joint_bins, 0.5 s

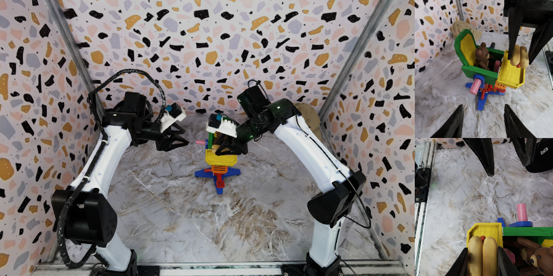R joints 33 112 124 -77 -35 -46, 316 9 287, 2 68 -74, 100 -5 -2, 32. L joints -6 95 94 -57 54 50, 358 129 294, 22 -85 -48, -96 -27 3, 47. Camera -139 70 867, 65 -3 -76, -2 -100 3

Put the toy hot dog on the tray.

128 117 97 154 127 128 58 128 128 128 128 128 128 132
